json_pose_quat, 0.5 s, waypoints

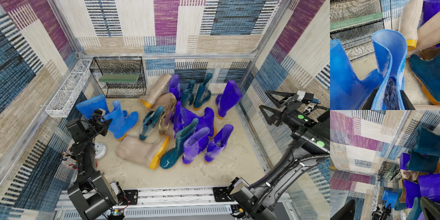R 237 -335 486, 89 44 -7, 8 -31 -95, 91. L 350 368 238, 87 -40 -28, -45 -88 -15, 28. Camera -116 62 876, 63 -2 -77, -3 -100 0
{"right": {"position": [0.237, -0.335, 0.486], "rotation": [0.516, -0.674, 0.282, -0.447], "gripper": 0.091}, "left": {"position": [0.350, 0.368, 0.238], "rotation": [0.080, 0.767, -0.230, 0.594], "gripper": 0.028}}

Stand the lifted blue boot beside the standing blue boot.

{"right": {"position": [0.242, -0.345, 0.467], "rotation": [0.525, -0.663, 0.333, -0.417], "gripper": 0.092}, "left": {"position": [0.345, 0.363, 0.237], "rotation": [0.082, 0.762, -0.233, 0.598], "gripper": 0.000}}
